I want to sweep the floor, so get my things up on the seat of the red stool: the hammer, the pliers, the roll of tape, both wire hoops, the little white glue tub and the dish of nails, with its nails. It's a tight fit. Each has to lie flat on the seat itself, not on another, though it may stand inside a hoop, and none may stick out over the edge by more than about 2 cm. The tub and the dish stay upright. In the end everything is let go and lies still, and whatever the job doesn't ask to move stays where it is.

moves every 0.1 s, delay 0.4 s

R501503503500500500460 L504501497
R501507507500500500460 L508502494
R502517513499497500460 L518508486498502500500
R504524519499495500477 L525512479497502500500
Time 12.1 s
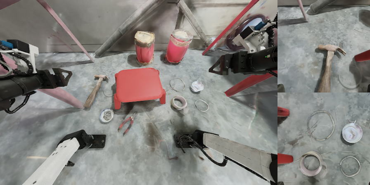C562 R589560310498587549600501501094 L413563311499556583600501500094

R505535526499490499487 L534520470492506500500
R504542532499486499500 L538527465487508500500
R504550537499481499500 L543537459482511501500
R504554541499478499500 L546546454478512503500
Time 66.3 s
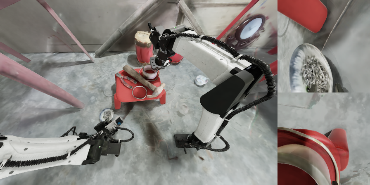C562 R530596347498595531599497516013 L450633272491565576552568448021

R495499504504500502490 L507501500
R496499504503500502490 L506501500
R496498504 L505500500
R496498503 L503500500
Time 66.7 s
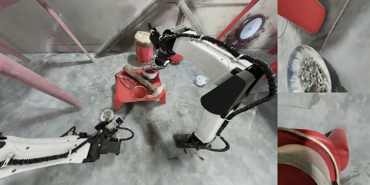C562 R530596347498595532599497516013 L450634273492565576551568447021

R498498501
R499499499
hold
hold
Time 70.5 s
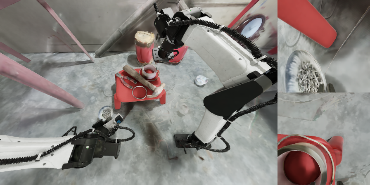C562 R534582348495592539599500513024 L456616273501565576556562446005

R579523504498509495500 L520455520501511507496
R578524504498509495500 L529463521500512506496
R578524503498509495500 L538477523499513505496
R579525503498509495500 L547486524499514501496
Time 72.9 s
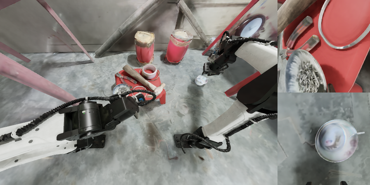C562 R621608345519596520596486475032 L482593295512566575535567435005

R501501498
R501501498
hold
hold
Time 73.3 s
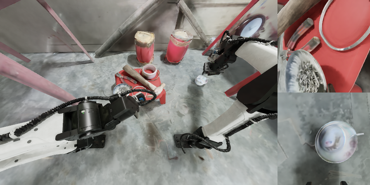C562 R621608345519596520596486475032 L483592295513565575536567435005

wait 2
R498509505500498500500 L498504500
R497517511500495500500 L498507501
R497530516500490501500 L498511501
R496538518499486501500 L498514501
R495532514500487501500 L497515501500501501497
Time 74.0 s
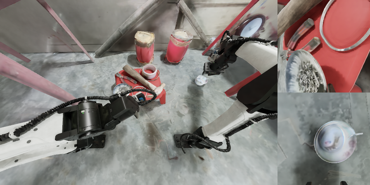C562 R622608345520596520596486474032 L483592295513565575536567435005

R494530510500489501500 L496518500
R495525507502492502500 L496517500
R495525506502494502500 L497516499
R495525505501495503500 L497514499
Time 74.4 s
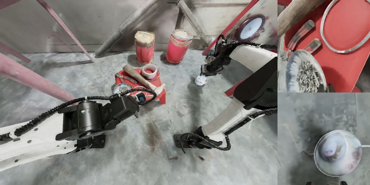C562 R623617349519596519597484482032 L483593295514565575537567436005

R495518504501496503500 L496513499
R496515503501497503500 L496513499
R495514502501497503500 L496514499
R495516501501498503500 L496514499
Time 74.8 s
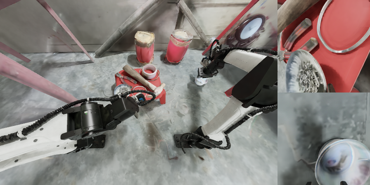C562 R623623350519596521598483487032 L483595296514565575538567436005

R495518500500498504500 L496514499500501503497
R495518500500498504500 L496514499500501503497
R495517500500498504500 L496514499499501503497
R494514499500498504500 L496513499499501503497
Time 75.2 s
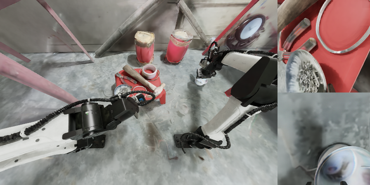C562 R624626351520596522598482488032 L483595296514564575538567436005

R493511499500498504500 L496513499499501503497
R493508499500498503500 L496513499499501503497
R493508499500498503500 L495513499499501503497
R493508499500498503500 L496510499499501503497
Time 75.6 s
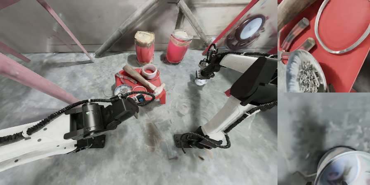C562 R624629351519596522598483488032 L483596296514564575538567436005

R494506499500498503500 L498505500
R496503500
R497502501
hold
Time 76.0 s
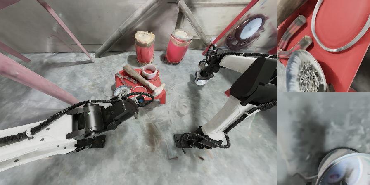C562 R624630351518596522598484489032 L482599295513565575537567435005

hold
hold
hold
R500500499499500500469 L499500500500500500520
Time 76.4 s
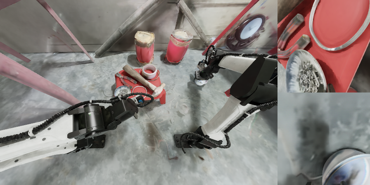C562 R623631351516596523598486490032 L482599295514565575537567435005

R500500499499500500469 L499499501500500500520
R500499500499500500488 L500495498500500500514
L501492495
R501495499 L504487490
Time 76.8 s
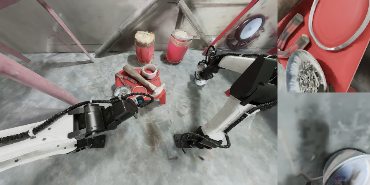C562 R623631351516596523599486490013 L482599295514565575536567435009

R501490499 L506481487
R500481500 L509473482
R501472501 L509470480
R500460500 L500473484500497502500
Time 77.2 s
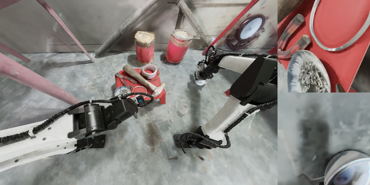C562 R622631351515596523599487490006 L482599295513565575536567435023

R499451498 L492477490500496503500
R490442490501499499496 L478481502497492502500
R481434482501498499496 L469482510494490500500
R471427475502494499496 L460480519489485495500
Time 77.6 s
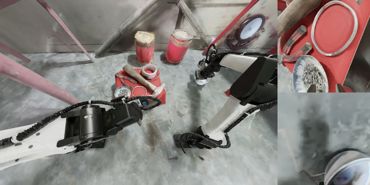C562 R623627352515596522599487490006 L488591290518565574536566434023

R463420475504490498496 L454479523484482490500
R457422475505486498496 L452479524481481485500
R454428473504483498496 L453482522478481483500
R451435471503482499496 L456485519478483482500
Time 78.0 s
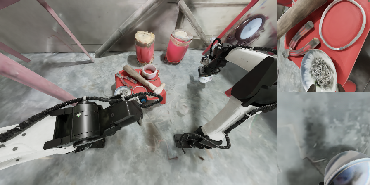C562 R620616349514597521599487492006 L481587294510568573542564435023

R449439470503481499496 L461486517478485481500
R446442469504480500496 L467490514480488480500
R445443468505480500496 L472494513480489481500
R443446468505480500496 L480497509483493483500
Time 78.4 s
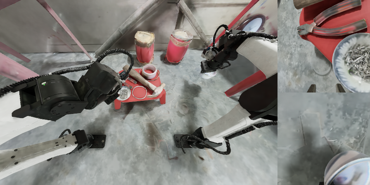C562 R607598343513596525599485507006 L463581307502577564569545443023

R443448468505480500496 L486496507485495484500
R442453467505480501496 L490495504488496485500
R442456466504481501496 L491494504490496485500
R442460465504481502496 L494494502492499488500
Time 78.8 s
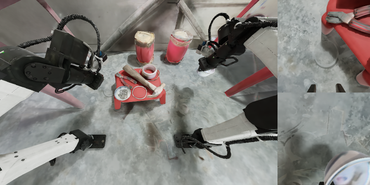C562 R590585335508596529595484528006 L448578316504585553586524455023

R441461465505482502496 L496495501493501491500
R441465464504483502496 L500495499494502493500
R442467465504483503496 L500495499495502494500
R444471466504485503496 L500495498496502495500
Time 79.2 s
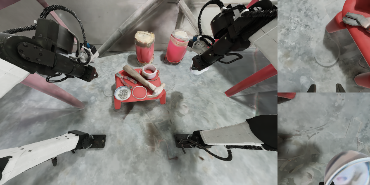C562 R570575329501595532586483548006 L441577321510588547592510463023

R445475467503486503496 L500495498496502495500
R445480469503486502496 L502495497497503495500
R445484472502486502496 L503496497497503496500
R445494475501487501496 L504496496497503496500
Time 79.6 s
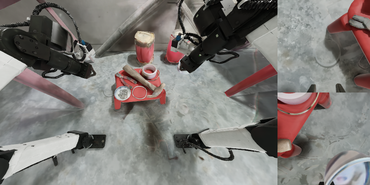C562 R549569320492594532572483567006 L438577323512588545593506464023

R445500478500487500496 L505495496497503496500
R446505479499487499496 L506495495497502496500
R447507482500487499496 L507495495497502497500
R453514483499490498496 L507495494497502497500
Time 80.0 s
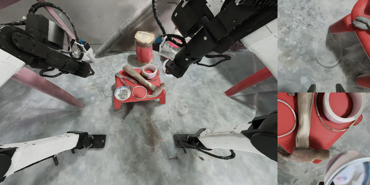C562 R528566311483594530556484581006 L437577324513588545593504464023

R456518486499492498496 L507495494497502497500
R464520491501495500496 L506497494498502497500
R470520496503497501496 L505499495498502498500
R479518499503500502496 L503501497
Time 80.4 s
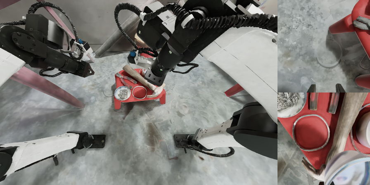C562 R509572303482596522539487591006 L436577324514588545593503464023

R485518502503501502496
R490511504504502503496
R493503504504503503496
R495495503504503504496
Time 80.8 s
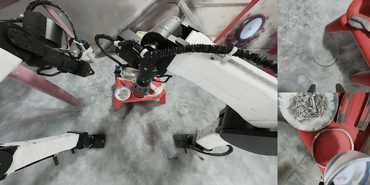C562 R500581299484597518532488594006 L438576322517589543593500462023

R496491503504503503496
R498492502504502503496
R499492501503502502496
R499493501503502502496
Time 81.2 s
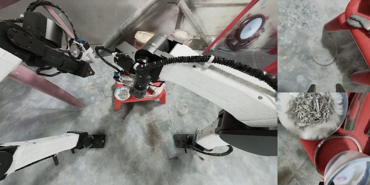C562 R498586300484597518532488594006 L438576322517589542593500462023

R500493500502501502496
R501493500
R501494500
R502494499
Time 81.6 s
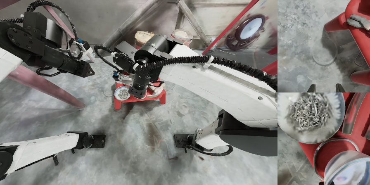C562 R497586300483597519533487594006 L438576322517589542592500462023

R502495499
R501496499
hold
hold
